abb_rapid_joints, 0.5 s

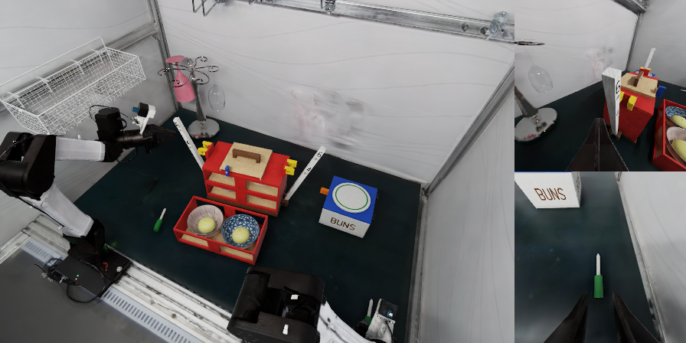R joints -82 70 24 -33 -49 -77, 153 -466 60, 77 -1 -64, 1 -100 3, 36. L joints 18 85 40 30 62 12, 389 277 220, 70 -70 -11, -71 -71 3, 0. Camera -134 -299 817, 61 30 -73, 44 -90 0
T_ROB_R: MoveAbsJ [-82.3,70.3,24.2,-32.6,-49.4,-77.3], vmax, fine, tool0;
T_ROB_R: g_MoveTo 35.9;
T_ROB_L: MoveAbsJ [18.2,85.3,40.4,29.6,62.1,11.8], vmax, fine, tool0;
T_ROB_L: g_MoveTo 0.0;

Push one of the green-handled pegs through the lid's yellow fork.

T_ROB_R: g_MoveTo 36.5;
T_ROB_L: MoveAbsJ [18.2,84.7,41.0,31.0,61.7,10.9], vmax, fine, tool0;
